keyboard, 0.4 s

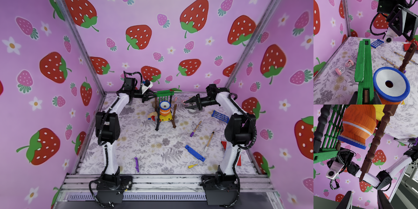R 187 628 519, -96 28 1, 10 38 -92, 32. L -18 627 606, 95 26 15, 16 0 -99, 18. Camera 882, -1 77 64, 100 1 0

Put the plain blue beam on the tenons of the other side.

L> a1 f3 k1 q1 z18
